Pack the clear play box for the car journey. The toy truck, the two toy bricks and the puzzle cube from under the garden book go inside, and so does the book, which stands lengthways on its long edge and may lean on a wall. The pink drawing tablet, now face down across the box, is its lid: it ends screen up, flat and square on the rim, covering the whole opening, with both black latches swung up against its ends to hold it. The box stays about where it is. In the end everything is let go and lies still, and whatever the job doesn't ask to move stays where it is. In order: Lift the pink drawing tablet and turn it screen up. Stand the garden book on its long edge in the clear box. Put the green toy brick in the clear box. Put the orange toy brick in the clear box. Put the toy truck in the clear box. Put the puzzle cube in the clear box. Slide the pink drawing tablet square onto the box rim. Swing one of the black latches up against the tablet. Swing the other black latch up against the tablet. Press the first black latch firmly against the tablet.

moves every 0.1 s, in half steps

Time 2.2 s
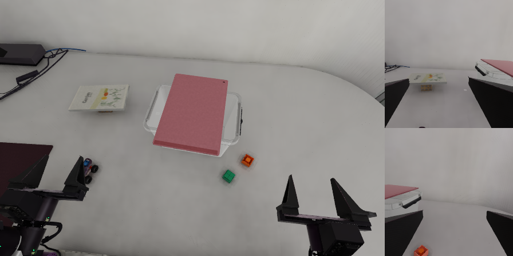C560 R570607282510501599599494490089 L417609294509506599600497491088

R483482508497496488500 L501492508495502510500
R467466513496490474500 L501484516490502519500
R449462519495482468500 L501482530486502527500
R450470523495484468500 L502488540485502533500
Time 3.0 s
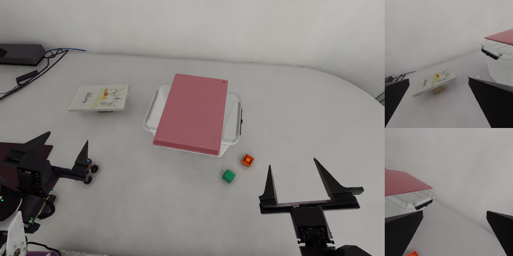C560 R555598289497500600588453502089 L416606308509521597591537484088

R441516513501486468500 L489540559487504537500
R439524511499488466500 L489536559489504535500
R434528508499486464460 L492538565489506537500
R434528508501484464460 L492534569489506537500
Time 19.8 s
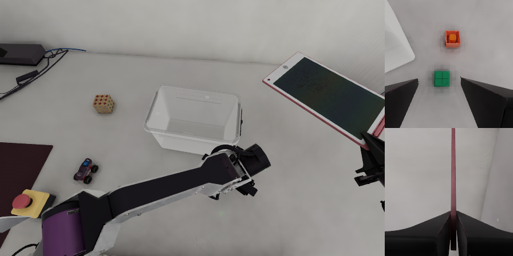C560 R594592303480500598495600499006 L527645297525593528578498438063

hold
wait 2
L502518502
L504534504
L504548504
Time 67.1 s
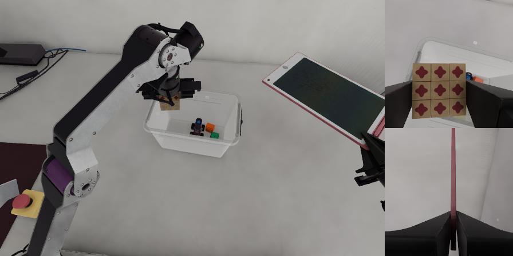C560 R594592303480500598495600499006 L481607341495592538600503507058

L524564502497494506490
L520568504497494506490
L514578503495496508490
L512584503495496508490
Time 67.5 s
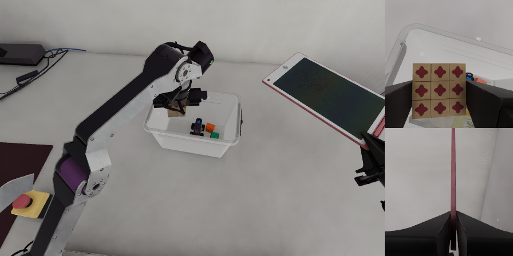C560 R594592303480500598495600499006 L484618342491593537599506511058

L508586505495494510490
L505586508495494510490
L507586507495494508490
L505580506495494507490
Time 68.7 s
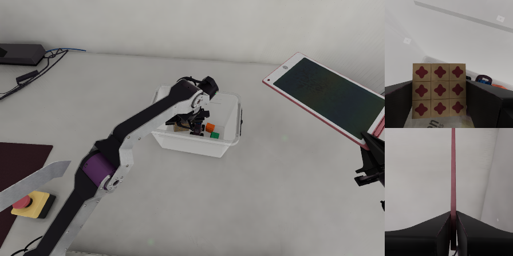C560 R594592303480500598495600499006 L487645344483593532598512516058

L498522498
L498518498
L498518498
L496514498500500502514
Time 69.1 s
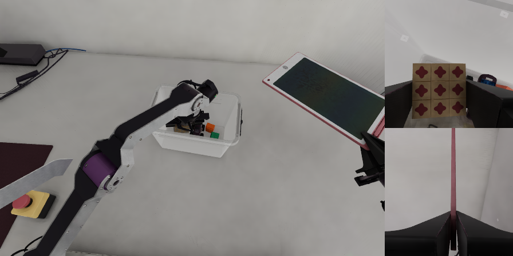C560 R594592303480500598495600499006 L487648344483593532598512516058

L498508498500500502514
L498502498500500502511
hold
L498504500
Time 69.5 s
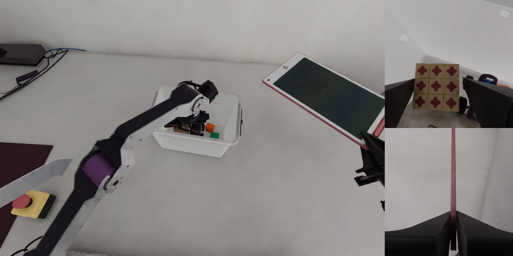C560 R594592303480500598495600499006 L487648344483593533598513516069

L498504500
L498504498
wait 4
L502472500500500498500
L506442499501500494500
L508446503503500492500
L512436501507500483500
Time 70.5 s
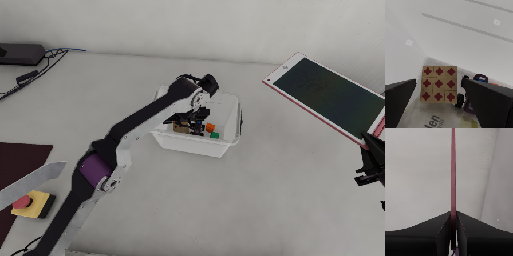C560 R594592303480500598495600499006 L487641344485593533598510515069

L511430493506500477500
L509426491506500475500
L505418492507500469500
L499418492509500463500
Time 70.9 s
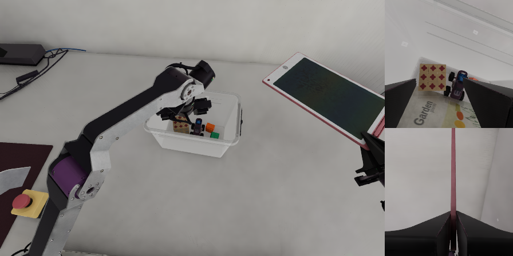C560 R594592303480500598495600499006 L490629342503593537599492514069

R473508508500492500495 L485422493509500461500
R445514515500484500495 L478424496506500459500
R425522517500476500495 L470436501505500463500
R421526515500474500495 L466446503505500469500
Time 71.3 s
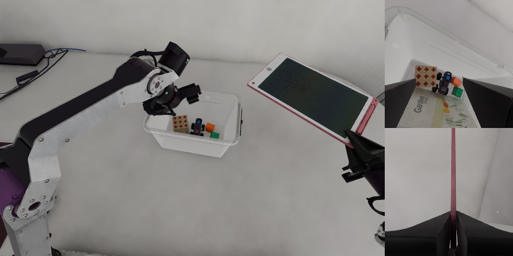C560 R587593305472500596496600499006 L488618341525588540594468514069

R433524512500478502495 L472460502506500475500
R433524512498478502495 L470464503506500475500
R427524514498476502495 L468462503504502472500
R433522512498478500495 L466468505504500476500
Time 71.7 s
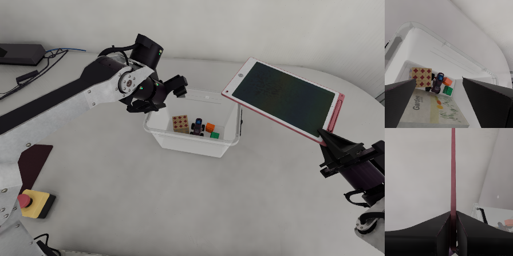C560 R573597308457499590496600499006 L482611342543580542585449512069

R431522512498478500495 L464466507506498475500
R427520513498478500495 L466468505505500471500
R433518512498478500495 L468474503504502476500
R433518512500478500495 L462476505504500476500
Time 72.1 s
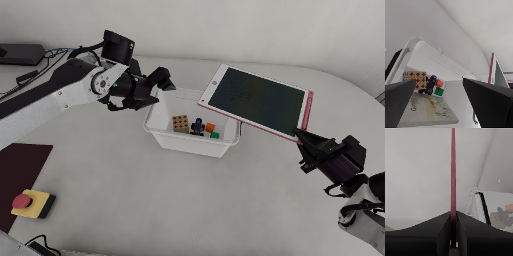C560 R560600310444500583496600498006 L477606343557570544574434509069

R427516514500478500495 L462478503504500472500
R433514514500480500495 L462482503504498476500
R433514514500478500495 L460486502504498476500
R429516514500478500495 L462488499505500471500
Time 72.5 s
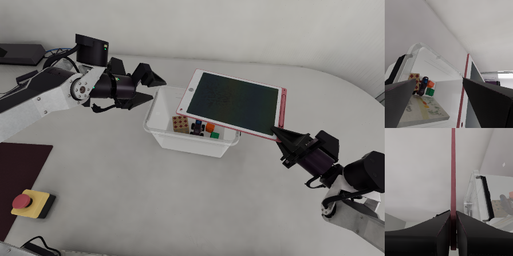C560 R547603313433500575497600497006 L472603344569557545561421506069

R437516512500480500495 L462492501504500476500
R445528509500484500495 L456500498504500474491
R449540509500484500495 L451502496505502465491
R464532505498490500495 L444514497503502464494
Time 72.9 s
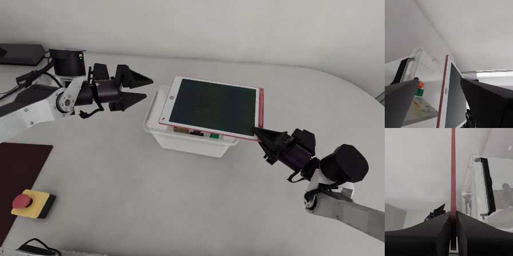C560 R537608314426500567497600497006 L465602344581538545542409502062

R484518501 L442522497501500466500
R496502500 L448526499501500468500
L454532498502500472500
L460536498500500476500
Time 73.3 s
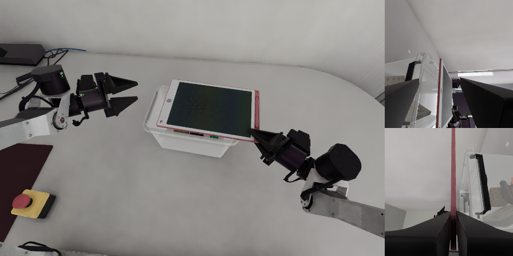C560 R536609314425500566497600496006 L457605343587518545521402498061

L464538497498500478500
L468538497498502478500
L472540496498502480500
L479546492499502484500
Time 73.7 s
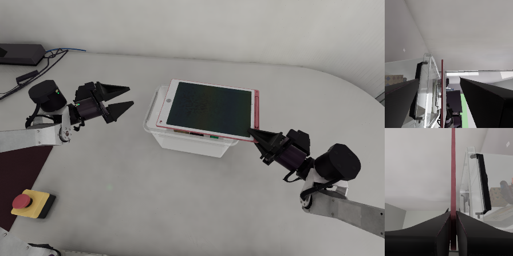C560 R536609314425500566497600497006 L452610343589505544507400498061

L485550487499502486500
L495550486497502488500
L501548488495502492500
L505540490
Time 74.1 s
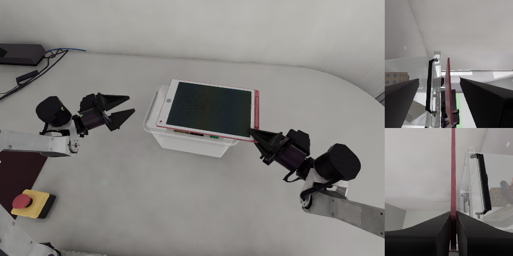C560 R536609314425500566497600497006 L451618341590498544499400498061

L505528492
L508512497500502498500
L512500501
L514494505500504500500
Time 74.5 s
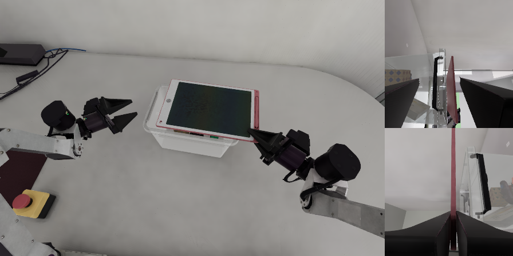C560 R536609314425500566497600497006 L452621340590497543498400499061

L512492505
L513488507502504500500
L510490505
L506492503
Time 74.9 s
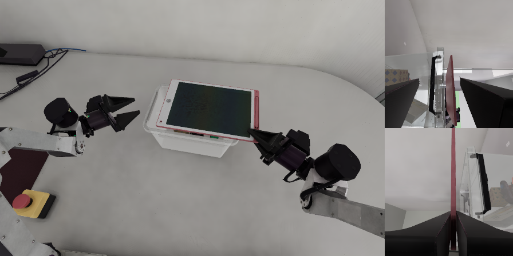C560 R536609314425500566497600497006 L455620341591497541498400499061

L502496502
L500496502
L500496502
L500496502
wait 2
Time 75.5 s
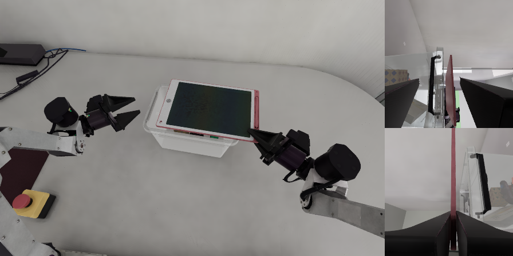C560 R536609314425500566497600497006 L455619341591497541498400498061

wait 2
R500512500
R500526498
R500534498
R500536500
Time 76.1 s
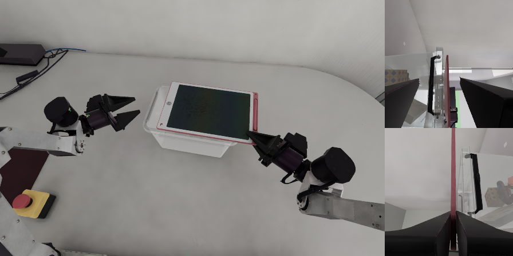C560 R536613314425499566497600498006 L455619341591497541498400498061

R500522500498500500517
R500510500498500500517
R500504500498500500512
R500506500
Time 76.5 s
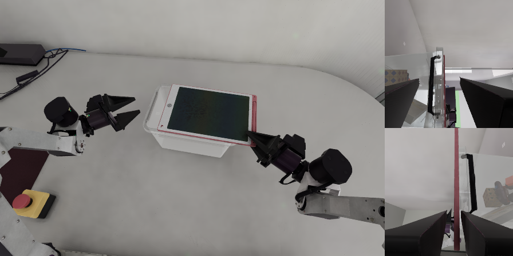C560 R536614314425499566497600498021 L455619341591497541498400498061

R500506500
R500506500
R500504500
R519502484
R537502469
R553502459
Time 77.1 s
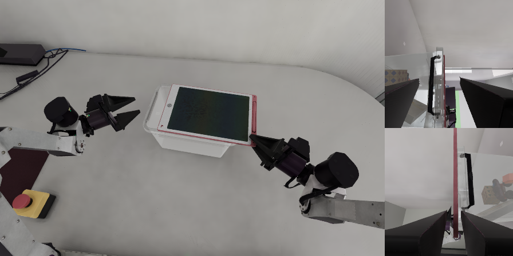C560 R539615311424500565497600497021 L455619341591497541498400498061

R557502459
R550500500491510493479
R546498540485516485479
R534486561484516483491
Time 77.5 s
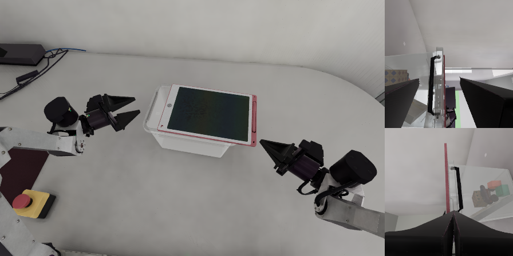C560 R548617312429510570503599489000 L455619341591497541498400498061

R526478562489514485500
R515482553491510487500
R505488532495504492500
R502490526495504494500
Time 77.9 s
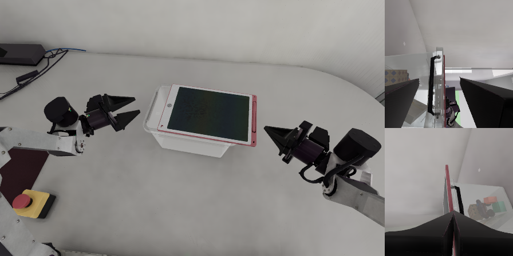C560 R551615320435520574510598482000 L455619341591497541498400498061

R502496526493506495500
R500494526495504494500
R500494522498502496500
R502496518496502496500
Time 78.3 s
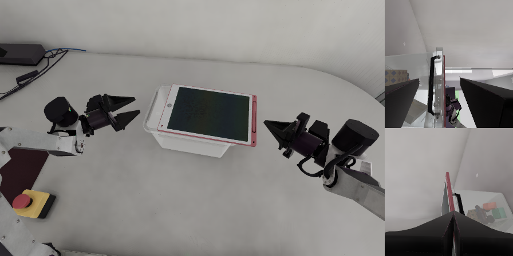C560 R552614325438525575513597479000 L455619341591497541498400498061

R501500516496502496500
R501498516496502496500
R502498518496502496500
R499498514
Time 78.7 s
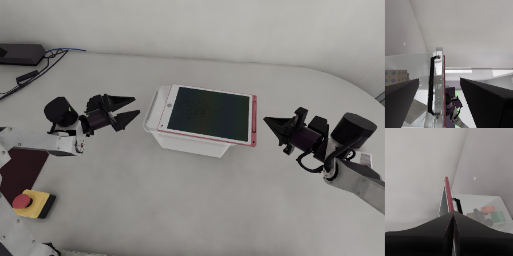C560 R552614327440528575515596476000 L455619341591497541498400498061

R499498506
hold
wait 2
R486504501
R474506502498496500500
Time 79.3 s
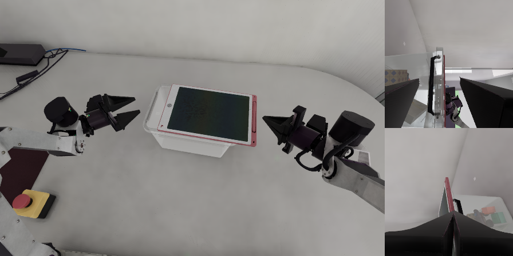C560 R551614328440529575516596476000 L455619341591497541498400498061

R462504503498492500500
R458504506500490500500
R457500508500488500500
R455500508500488502500
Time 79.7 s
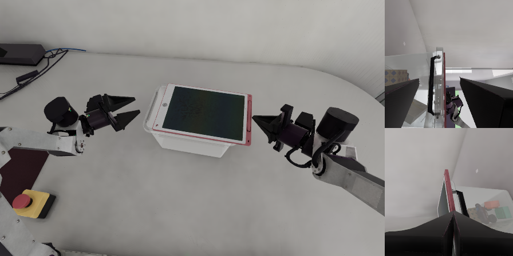C560 R543615329436529571518596477000 L455619341591497541498400498061

R459500510500490502500
R461502508500490502500
R470500507500492500500
R476500504500494500500
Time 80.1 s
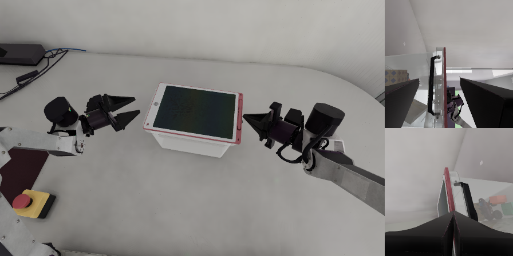C560 R537615330432529567519596478000 L455619341591497541498400498061

R488498503
R494500501
R512498499500502500500
R526498496500506500500
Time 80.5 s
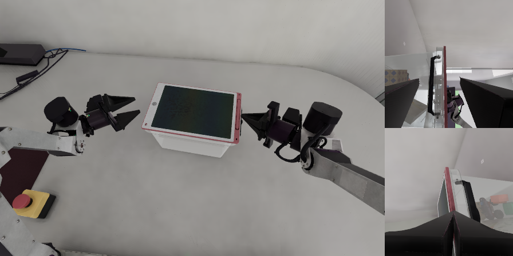C560 R536615331431529567519596478000 L455619341591497541498400498061

R537502491502510504540
R543506486507512507540
R534518477514510517540
R527526469520508522529
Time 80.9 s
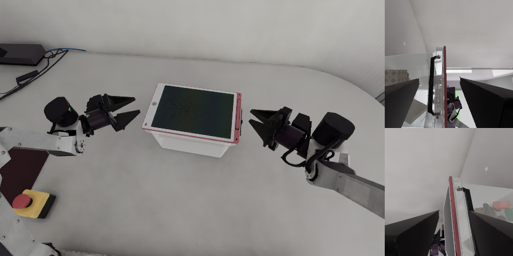C560 R542614329434520572512598484043 L455619341591497541498400498061

R523538466518506522516
R519542470514504519506
R516536476511504515500
R511526485503502510500
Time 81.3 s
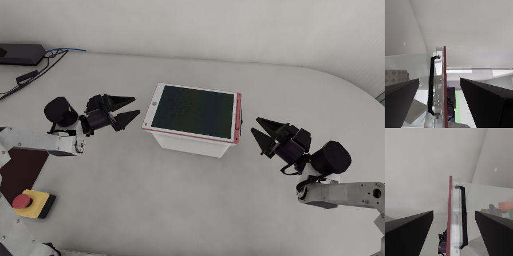C560 R545618324435500576498600498059 L455619341591497541498400498061

R496510500498498504500
R483488516498494502500
R485486513
R493488507
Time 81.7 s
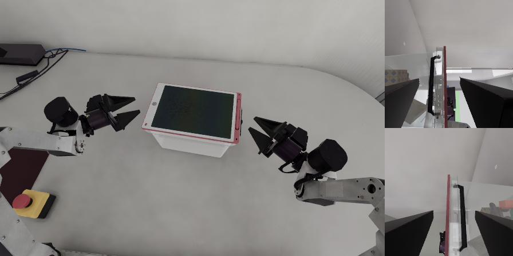C560 R543618326433500574497600498059 L455619341591497541498400498061

R498496500
hold
hold
L512498503500502500500
L525496506500506500500
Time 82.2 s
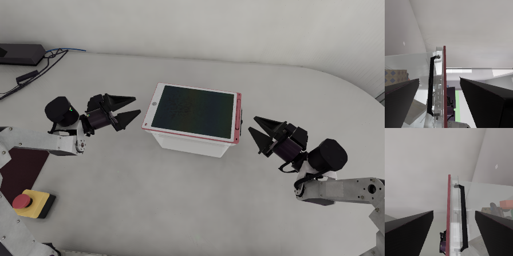C560 R543618326433500574497600498059 L456619342592497540498400498061

R487496511500496500500 L535496505500508500500
R474494522500494500500 L535498505500506500500
R464492527502492500500 L535500507498506500500
R464494529500490500500 L535498507498508500500
